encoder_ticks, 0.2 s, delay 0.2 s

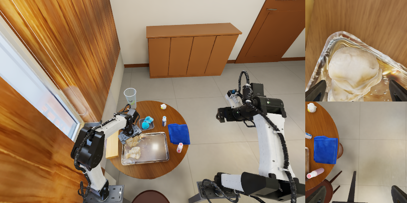R joints -12 77 97 -84 -7 -12, 272 -351 311, 46 2 -89, 3 -100 -1, 94. L joints -24 105 70 -54 0 -57, 300 177 51, 2 -1 -100, 55 -83 2, 93. Camera -100 26 871, 66 0 -75, -3 -100 -3
1906,2918,3155,1089,1970,1907,94,1778,3240,2848,1430,2050,1394,93

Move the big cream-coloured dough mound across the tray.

1906,2918,3155,1089,1970,1907,94,1779,3274,2834,1466,2042,1394,93
